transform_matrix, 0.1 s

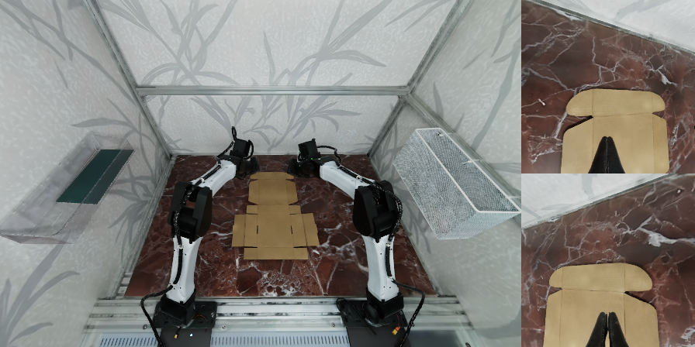R 551 -87 95, 54 35 -77, -2 -91 -42, 0. L 554 86 104, 54 -35 -76, 1 -91 42, 0. Camera -49 60 798, 64 0 -77, -1 -100 0
right matrix: 0.840 -0.024 0.541 0.551 -0.248 -0.905 0.345 -0.087 0.482 -0.425 -0.767 0.095; gripper: 0.000
left matrix: 0.840 0.005 0.543 0.554 0.234 -0.906 -0.354 0.086 0.490 0.424 -0.762 0.104; gripper: 0.000

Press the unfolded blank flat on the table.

right matrix: 0.841 -0.017 0.540 0.550 -0.245 -0.903 0.353 -0.088 0.482 -0.430 -0.764 0.100
left matrix: 0.840 0.005 0.542 0.554 0.234 -0.906 -0.354 0.086 0.490 0.424 -0.762 0.104
